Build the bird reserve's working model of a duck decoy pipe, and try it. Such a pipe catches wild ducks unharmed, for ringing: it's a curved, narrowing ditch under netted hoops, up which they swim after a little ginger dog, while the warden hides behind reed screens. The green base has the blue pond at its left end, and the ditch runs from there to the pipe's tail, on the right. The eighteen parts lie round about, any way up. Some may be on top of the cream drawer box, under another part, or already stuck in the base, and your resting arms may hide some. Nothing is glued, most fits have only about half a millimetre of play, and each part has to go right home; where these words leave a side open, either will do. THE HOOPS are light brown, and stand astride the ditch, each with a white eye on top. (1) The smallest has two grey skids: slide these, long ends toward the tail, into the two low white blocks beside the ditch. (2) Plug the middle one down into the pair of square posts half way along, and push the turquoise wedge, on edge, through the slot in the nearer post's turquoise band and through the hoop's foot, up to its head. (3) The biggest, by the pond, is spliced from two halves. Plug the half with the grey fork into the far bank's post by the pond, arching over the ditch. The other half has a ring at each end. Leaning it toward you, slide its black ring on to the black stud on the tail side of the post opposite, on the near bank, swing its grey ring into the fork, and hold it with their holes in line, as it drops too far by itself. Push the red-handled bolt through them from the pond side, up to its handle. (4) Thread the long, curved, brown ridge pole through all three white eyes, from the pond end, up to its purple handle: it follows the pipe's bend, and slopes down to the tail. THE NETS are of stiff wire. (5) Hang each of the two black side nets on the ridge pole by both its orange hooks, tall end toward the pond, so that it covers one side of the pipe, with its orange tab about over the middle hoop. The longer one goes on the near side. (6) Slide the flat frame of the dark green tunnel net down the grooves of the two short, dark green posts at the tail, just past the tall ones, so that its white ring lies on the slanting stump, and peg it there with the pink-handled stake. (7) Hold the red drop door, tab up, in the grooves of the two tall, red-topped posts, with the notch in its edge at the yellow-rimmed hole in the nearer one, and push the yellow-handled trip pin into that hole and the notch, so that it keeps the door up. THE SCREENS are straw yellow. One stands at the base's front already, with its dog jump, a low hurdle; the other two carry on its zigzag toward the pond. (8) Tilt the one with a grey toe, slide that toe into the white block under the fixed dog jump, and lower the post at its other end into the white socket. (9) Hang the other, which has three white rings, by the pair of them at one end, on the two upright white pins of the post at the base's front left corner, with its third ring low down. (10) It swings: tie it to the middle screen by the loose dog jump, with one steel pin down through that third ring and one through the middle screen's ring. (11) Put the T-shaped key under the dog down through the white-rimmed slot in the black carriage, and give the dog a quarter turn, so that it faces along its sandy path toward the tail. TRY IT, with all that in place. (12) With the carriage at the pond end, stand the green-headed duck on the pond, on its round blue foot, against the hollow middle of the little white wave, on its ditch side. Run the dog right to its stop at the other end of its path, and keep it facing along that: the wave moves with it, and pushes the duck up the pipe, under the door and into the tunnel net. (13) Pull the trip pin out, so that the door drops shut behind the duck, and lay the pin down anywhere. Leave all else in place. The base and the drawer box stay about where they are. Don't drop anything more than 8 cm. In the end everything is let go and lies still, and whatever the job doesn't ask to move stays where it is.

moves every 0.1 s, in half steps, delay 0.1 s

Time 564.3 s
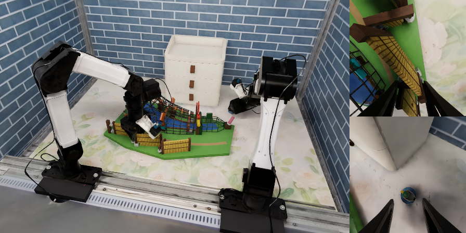C538 R567668481469572562587494549056 L462666426504600498441501419052

R495538522 L491510496
R499530523500504500500 L492510494
R501524522 L493510495
R505520519 L493510495
